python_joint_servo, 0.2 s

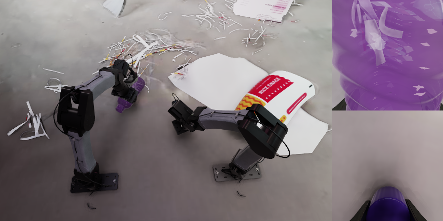R joints 48 90 44 -23 10 24, 237 -90 23, 37 15 -92, 37 -93 0, 46. L joints -18 118 87 -48 2 12, 410 167 35, 18 -11 -98, -51 -86 0, 78. Camera -165 -10 898, 49 -1 -87, -7 -100 -2
right.servo_j([0.841, 1.568, 0.776, -0.404, 0.178, 0.426])
right.gripper.move(0.046)
left.servo_j([-0.316, 2.061, 1.523, -0.830, 0.043, 0.218])
left.gripper.move(0.078)

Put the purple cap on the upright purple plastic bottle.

right.servo_j([0.825, 1.531, 0.832, -0.501, 0.171, 0.411])
right.gripper.move(0.039)
left.servo_j([-0.323, 2.037, 1.575, -0.921, 0.034, 0.211])
left.gripper.move(0.071)
